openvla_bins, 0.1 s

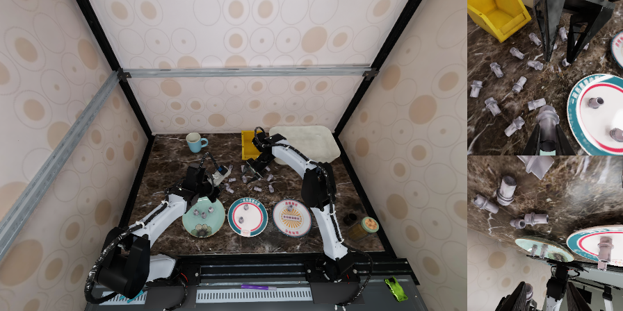R 53 111 895, -61 70 38, 69 70 -19, 38. L -45 133 836, 61 1 79, 63 61 -49, 15. Camera 877, 0 -62 -78

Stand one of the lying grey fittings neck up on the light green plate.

134 128 130 151 115 106 106 118 135 123 122 118 123 25
